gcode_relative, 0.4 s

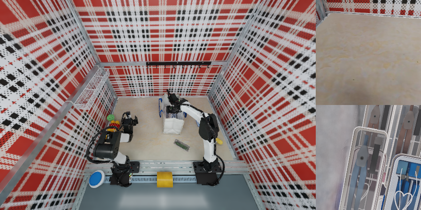R 434 -52 133, 37 21 -91, 14 -98 -16, 55. L 388 321 108, 93 19 -32, 19 -98 -3, 91. Camera -122 58 895, 64 0 -77, 0 -100 -1

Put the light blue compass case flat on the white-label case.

T1 G91 G1 X3.1 Y2.1 Z-11.4 A-0.2 B0.4 C-0.2 S54.6
